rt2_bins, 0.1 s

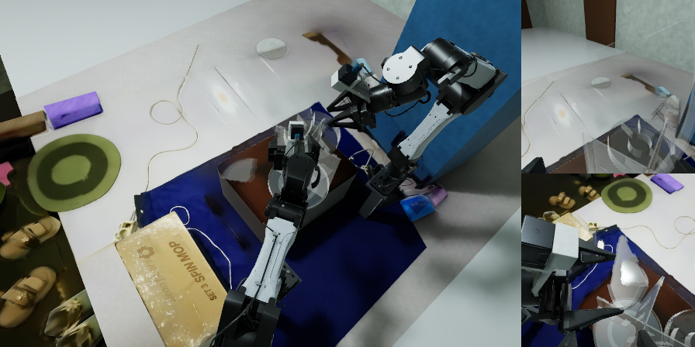R 151 -25 494, 60 54 -59, 68 -73 2, 43. L 218 28 391, 73 -67 -10, -68 -74 1, 84. Camera -99 420 1023, 39 -34 -86, -66 -75 0

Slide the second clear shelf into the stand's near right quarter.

0 128 127 128 128 128 128 140 127 127 126 129 128 127 43
